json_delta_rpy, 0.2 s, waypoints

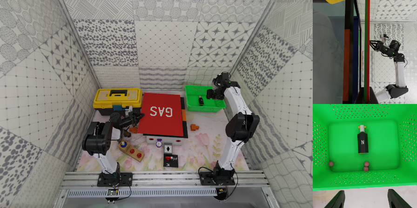R 496 -350 200, 46 -4 -88, -10 -99 0, 59. L 357 154 163, 45 -89 0, -1 -1 100, 5. Camera -132 80 886, 63 -2 -77, -1 -100 2

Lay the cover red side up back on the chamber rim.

{"right": {"position": {"x": 0.0, "y": 0.0, "z": -0.2}, "rotation": {"roll": 0.0, "pitch": 0.1, "yaw": 0.0}, "grip": 0.66}, "left": {"position": {"x": -1.7, "y": 1.0, "z": -5.8}, "rotation": {"roll": -0.5, "pitch": -0.2, "yaw": -0.5}, "grip": 0.00}}
